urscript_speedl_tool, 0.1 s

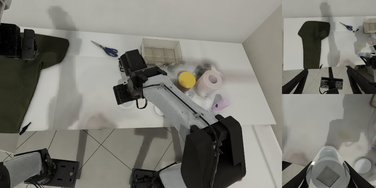R 57 606 300, -11 96 27, 93 1 37, 72. L -250 380 291, 1 88 47, 100 -2 3, 93. Camera 699, 16 88 45, 98 -18 0

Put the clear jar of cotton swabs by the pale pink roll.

speedl(in_tool([-0.076, 0.115, -0.023, -0.11, 0.01, 0.27]), a=5) # right
rq_move(169) # right
speedl(in_tool([0.000, 0.000, 0.000, 0.00, 0.00, 0.00]), a=5) # left
rq_move(0) # left
